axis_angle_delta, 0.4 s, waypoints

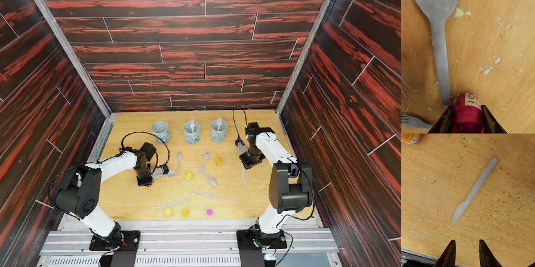R 299 -288 98, -1 0 -100, 48 -88 -1, 28. L 256 209 24, -1 1 -100, -96 -27 1, 32. Camera -114 -63 881, 62 1 -78, -1 -100 -1

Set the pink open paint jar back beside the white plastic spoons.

right position: 0.0 0.0 0.0; gripper: 2.8
left position: 0.0 0.0 2.2; gripper: 2.8
